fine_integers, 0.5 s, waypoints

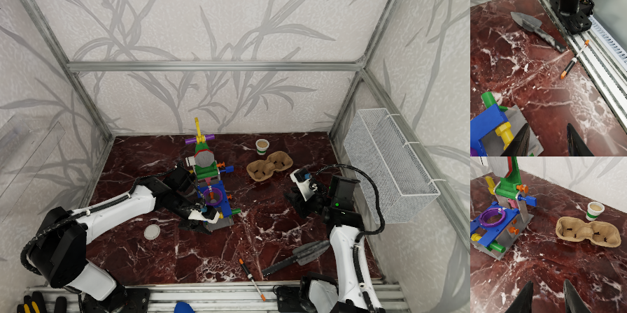R 283 -257 202, 66 55 -50, 64 -77 0, 33. L 193 8 141, -25 -70 -67, -93 38 -5, 38. Camera -121 -72 892, 63 0 -78, -1 -100 0
28265,-25735,20190,-23133,-8431,-13356,3317,19339,839,14150,13172,-20079,6457,3847

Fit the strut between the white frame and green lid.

28271,-25738,20178,-23135,-8427,-13354,3350,13496,-7701,6713,8794,-24547,2855,3824
